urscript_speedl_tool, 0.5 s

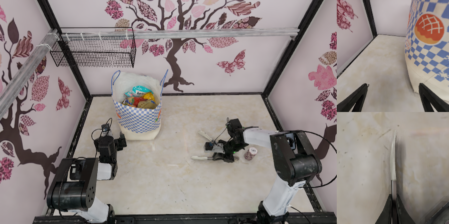R 222 862 425, -50 87 -2, -1 1 100, 8. L -288 786 507, -23 36 91, 97 1 24, 91. Camera 881, -1 77 64, 100 1 0

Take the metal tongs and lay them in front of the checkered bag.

speedl(in_tool([0.053, -0.004, -0.065, -0.07, 0.36, 0.49]), a=5) # right
rq_move(255) # right
speedl(in_tool([0.003, 0.039, -0.108, -0.32, -0.31, -0.40]), a=5) # left
rq_move(54) # left
